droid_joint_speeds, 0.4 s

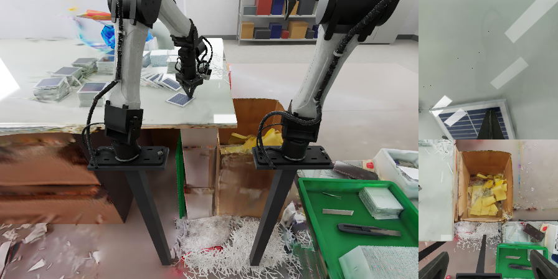R joints -12 77 100 -85 -6 -12, 272 -271 1104, 47 0 -88, 1 -100 1, 92. L joints -23 119 80 -46 -4 23, 372 83 797, 12 2 -99, -71 -70 -10, 0. Camera -413 4 1205, 77 0 -64, 0 -100 0

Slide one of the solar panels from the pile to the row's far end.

[0.00, 0.00, 0.00, 0.00, 0.00, 0.00, 0.01, 0.19, -0.24, -0.32, 0.07, 0.00, 0.20, 1.00]
